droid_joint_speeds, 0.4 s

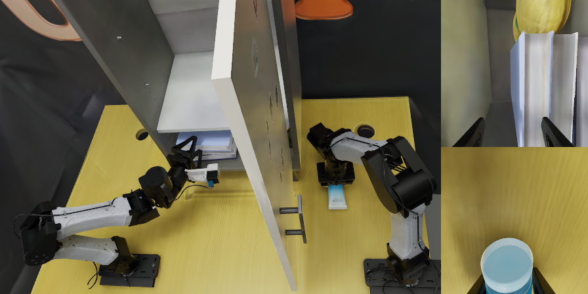R joints 31 104 62 -47 2 28, 269 -245 14, 3 -2 -100, 4 -100 2, 45. L joints -57 70 33 30 -36 85, 284 144 246, 93 -35 -9, -9 3 -100, 63. Camera -266 -185 1102, 52 24 -82, 8 -97 -23

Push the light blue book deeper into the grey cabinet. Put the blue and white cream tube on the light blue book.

[0.00, 0.00, 0.00, 0.00, -0.01, -0.01, 1.00, 0.00, -0.02, -0.01, 0.00, 0.01, 0.00, 0.32]
